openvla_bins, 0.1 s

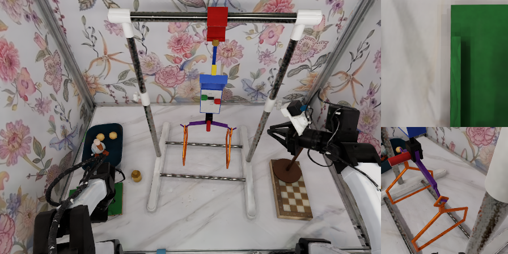R 256 12 714, -71 -20 67, 63 -59 50, 16. L -355 323 836, -48 63 61, -18 -75 64, 35. Camera 887, 0 -64 -77

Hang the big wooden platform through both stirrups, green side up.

128 128 128 128 128 128 42 128 128 128 128 128 128 91
